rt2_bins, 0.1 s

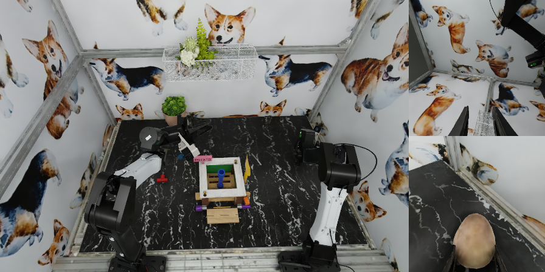R 518 -486 27, 63 -57 -53, -66 -75 3, 44. L 346 42 381, 5 -97 25, 0 -25 -97, 28. Camera -130 61 891, 64 -1 -76, -3 -100 -1

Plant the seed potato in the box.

0 128 128 128 128 128 128 255 128 128 128 128 128 128 179
